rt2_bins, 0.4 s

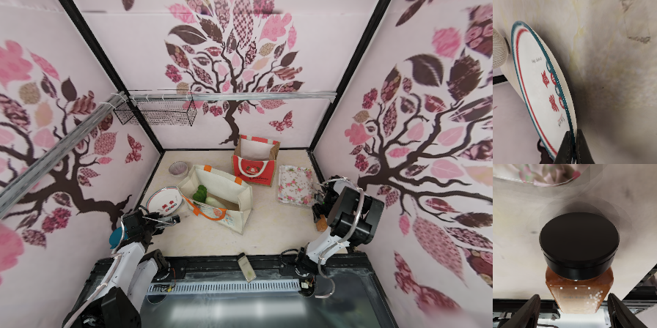R 181 -451 50, -34 4 -94, -5 -100 -2, 68. L 224 378 43, 69 11 -71, -71 -11 -70, 3. Camera -57 -59 799, 64 -2 -77, -3 -100 0

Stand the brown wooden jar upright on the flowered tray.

0 126 128 118 127 128 127 84 127 128 122 128 130 128 255
